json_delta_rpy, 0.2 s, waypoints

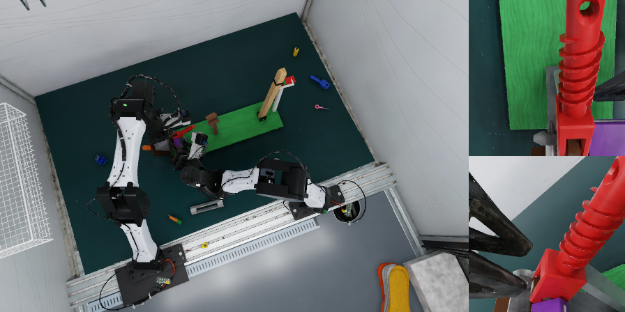R 350 97 111, 95 24 -22, 2 -72 -69, 55. L 394 114 132, -2 -25 -97, -100 5 0, 29. Camera 9 12 1093, 23 -8 -97, -34 -94 0

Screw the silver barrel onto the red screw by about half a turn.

{"right": {"position": {"x": -5.1, "y": 0.6, "z": 3.5}, "rotation": {"roll": 0.3, "pitch": -0.1, "yaw": 0.0}, "grip": 0.62}, "left": {"position": {"x": 2.6, "y": 7.0, "z": 11.3}, "rotation": {"roll": 0.2, "pitch": -1.0, "yaw": 0.7}, "grip": 0.33}}
